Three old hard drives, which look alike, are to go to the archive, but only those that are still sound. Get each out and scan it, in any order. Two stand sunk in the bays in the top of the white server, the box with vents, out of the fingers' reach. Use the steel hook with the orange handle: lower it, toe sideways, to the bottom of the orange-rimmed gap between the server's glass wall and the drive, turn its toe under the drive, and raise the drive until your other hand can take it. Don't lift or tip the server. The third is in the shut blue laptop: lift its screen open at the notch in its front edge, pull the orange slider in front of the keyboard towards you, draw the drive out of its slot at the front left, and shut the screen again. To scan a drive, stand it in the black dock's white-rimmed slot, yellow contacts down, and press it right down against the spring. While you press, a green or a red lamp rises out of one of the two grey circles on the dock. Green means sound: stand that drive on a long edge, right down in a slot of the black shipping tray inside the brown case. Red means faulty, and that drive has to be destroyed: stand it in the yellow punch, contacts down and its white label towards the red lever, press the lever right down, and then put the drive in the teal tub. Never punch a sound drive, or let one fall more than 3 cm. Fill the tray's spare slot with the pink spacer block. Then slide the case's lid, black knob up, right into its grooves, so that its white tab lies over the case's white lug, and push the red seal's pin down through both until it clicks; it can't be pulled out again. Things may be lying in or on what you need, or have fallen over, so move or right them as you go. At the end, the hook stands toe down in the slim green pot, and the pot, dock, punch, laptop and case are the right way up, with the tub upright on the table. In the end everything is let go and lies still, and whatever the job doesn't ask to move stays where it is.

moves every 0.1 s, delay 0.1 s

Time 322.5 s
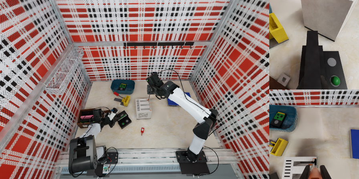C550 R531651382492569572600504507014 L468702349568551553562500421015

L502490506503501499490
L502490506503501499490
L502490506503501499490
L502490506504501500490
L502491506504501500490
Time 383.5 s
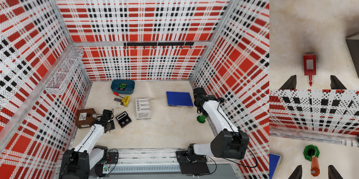C550 R633673347572568514518502402038 L448713334491594533596500528049

L497494500
L498493502
L498494502
L498496501
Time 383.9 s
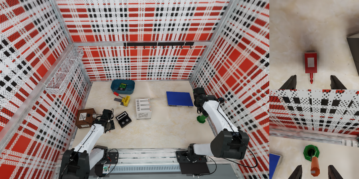C550 R633673347572568514518502402038 L447712333490594532596500529049

hold
hold
hold
hold
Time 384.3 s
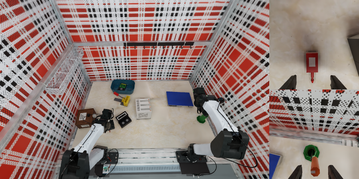C550 R633673347572568514518502402038 L447711333489594532595501530049

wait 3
L501502496493502499495
L502505491485504498495
L502506490474504495500
L502507488467505493500
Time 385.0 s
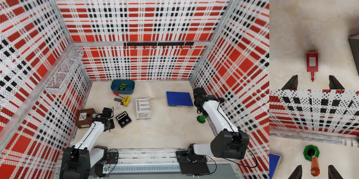C550 R633673347572568514518502402038 L447711333489595528595502530045

L501506493463503489500
L502505496462502487500
L501505497466500486500
L502504495469500486500
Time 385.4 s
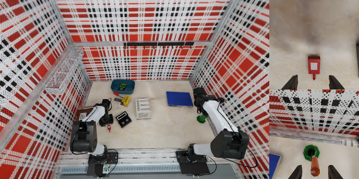C550 R633673347572568514518502402038 L445712337495600497595506529045

L503503491476500487500
L504503490480500489500
L505502486486500492500
L506501484489500494500
